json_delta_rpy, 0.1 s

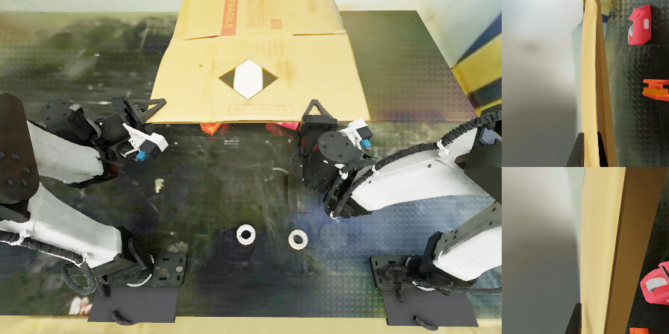R 333 -81 173, 100 -8 3, 3 -1 -100, 10. L 338 270 170, 60 -80 1, 1 -1 -100, 10. Camera -41 54 567, 48 2 -88, 1 -100 -1

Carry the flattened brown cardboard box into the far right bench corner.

{"right": {"position": {"x": 1.6, "y": -6.4, "z": -1.2}, "rotation": {"roll": 0.2, "pitch": 0.2, "yaw": 0.0}, "grip": 0.00}, "left": {"position": {"x": 0.9, "y": -5.4, "z": -0.4}, "grip": 0.00}}
